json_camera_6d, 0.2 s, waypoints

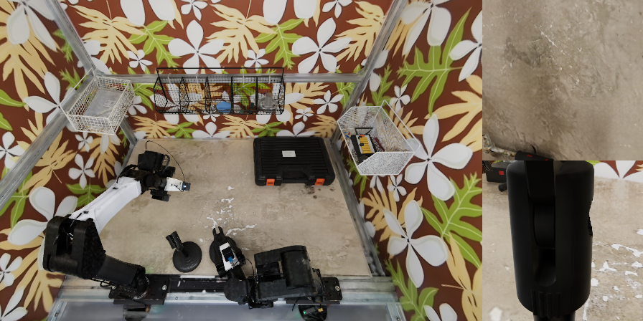R -69 318 779, -45 -61 66, 89 -37 27, 53. L -301 100 890, 9 18 98, -15 97 -17, 89. Camera 889, -2 -62 -79
{"right": {"position": [-0.069, 0.318, 0.779], "rotation": [-0.077, -0.706, -0.704, 0.890, -0.366, 0.270], "gripper": 0.053}, "left": {"position": [-0.301, 0.100, 0.890], "rotation": [0.984, 0.130, -0.119, -0.149, 0.974, -0.170], "gripper": 0.089}}

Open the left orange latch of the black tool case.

{"right": {"position": [-0.072, 0.311, 0.770], "rotation": [-0.009, -0.709, -0.706, 0.889, -0.328, 0.318], "gripper": 0.060}, "left": {"position": [-0.302, 0.101, 0.891], "rotation": [0.984, 0.134, -0.116, -0.153, 0.973, -0.175], "gripper": 0.090}}
